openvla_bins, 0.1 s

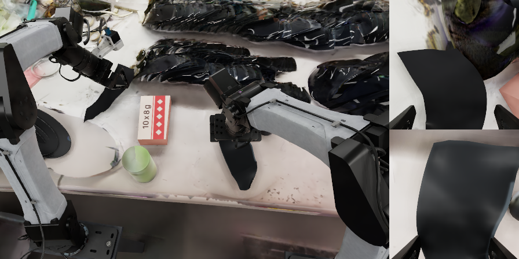R 103 13 723, 4 24 97, 100 -1 -4, 78. L -239 -148 799, 41 25 88, 79 38 -48, 94. Camera 699, -3 -43 -90

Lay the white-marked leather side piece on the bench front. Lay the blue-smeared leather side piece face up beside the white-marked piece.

128 128 128 128 128 128 161 128 128 127 128 128 128 255
